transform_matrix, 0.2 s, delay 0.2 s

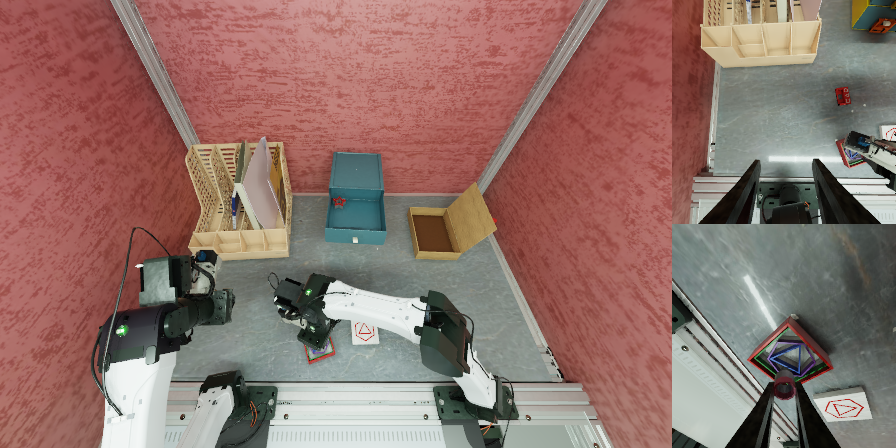R 136 100 67, -15 3 -99, 89 -43 -15, 20. L 177 321 234, 51 0 -86, 1 -100 1, 56. Camera -47 59 799, 63 -1 -78, 0 -100 1
right matrix: 0.428 0.892 -0.145 0.136 0.903 -0.428 0.033 0.100 -0.032 -0.146 -0.989 0.067; gripper: 0.020
left matrix: 0.862 0.012 0.507 0.177 0.014 -1.000 0.001 0.321 0.507 0.006 -0.862 0.234; gripper: 0.056

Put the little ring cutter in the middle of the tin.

right matrix: 0.422 0.896 -0.140 0.134 0.906 -0.423 0.024 0.102 -0.037 -0.137 -0.990 0.062; gripper: 0.000
left matrix: 0.862 0.012 0.507 0.177 0.014 -1.000 0.000 0.321 0.507 0.007 -0.862 0.234; gripper: 0.057
